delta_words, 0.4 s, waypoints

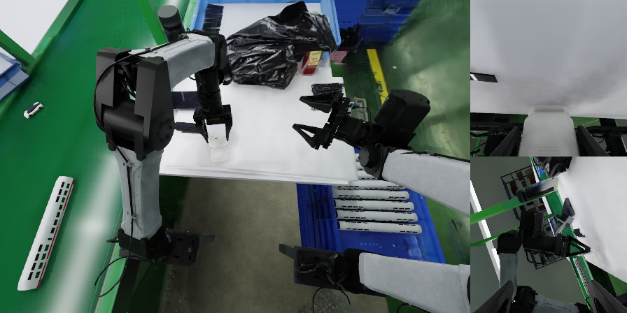R 140 404 273, -84 16 52, -5 93 -36, 78. L -84 509 269, 4 86 -51, 100 1 9, 58. Camera 549, -5 93 37, 100 6 0

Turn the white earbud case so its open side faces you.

R left 1 tipaway 0 open 1 L right 1 up 24 away 5 tipaway 7 tipleft 1 open 17
